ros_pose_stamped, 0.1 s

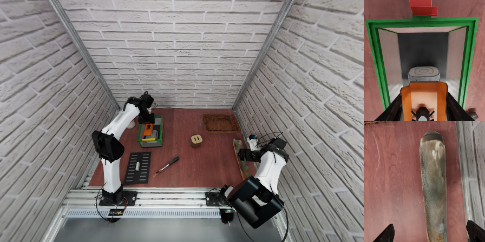R 218 -468 142, 42 -2 -91, -6 -100 0, 95. L 441 174 166, 22 1 -98, 5 -100 0, 56. Camera -52 -55 810, 62 -1 -78, 0 -100 1
right_pose: {position: {x: 0.2176, y: -0.4684, z: 0.1418}, orientation: {x: 0.977, y: -0.029, z: 0.213, w: 0.005}}
right_gripper: {position: 0.0946}
left_pose: {position: {x: 0.4412, y: 0.1740, z: 0.1665}, orientation: {x: -0.994, y: -0.025, z: -0.110, w: 0.001}}
left_gripper: {position: 0.0555}

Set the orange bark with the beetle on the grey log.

right_pose: {position: {x: 0.2176, y: -0.4686, z: 0.1420}, orientation: {x: 0.977, y: -0.029, z: 0.213, w: 0.006}}
right_gripper: {position: 0.0942}
left_pose: {position: {x: 0.4441, y: 0.1746, z: 0.1716}, orientation: {x: -0.991, y: -0.033, z: -0.128, w: 0.005}}
left_gripper: {position: 0.0504}
